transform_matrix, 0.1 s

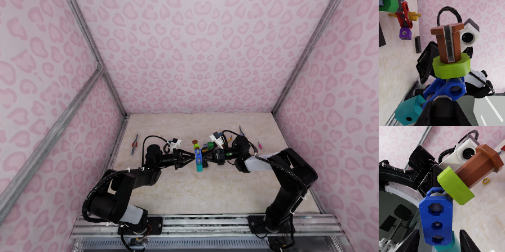R 257 0 188, -15 99 -1, 61 9 -79, 46. L 255 59 196, 14 -99 -2, 0 -2 100, 25. Camera -133 67 872, 66 0 -75, -1 -100 -1
right matrix: 0.782 0.606 -0.149 0.257 0.121 0.086 0.989 0.000 0.612 -0.791 -0.006 0.188; gripper: 0.046
left matrix: 0.990 -0.001 0.142 0.255 0.142 -0.022 -0.990 0.059 0.004 1.000 -0.022 0.196; gripper: 0.025

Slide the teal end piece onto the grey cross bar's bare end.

right matrix: 0.761 0.635 -0.131 0.262 0.097 0.088 0.991 0.007 0.641 -0.767 0.006 0.197
left matrix: 0.990 0.002 0.142 0.255 0.142 -0.023 -0.990 0.059 0.002 1.000 -0.023 0.196; gripper: 0.000
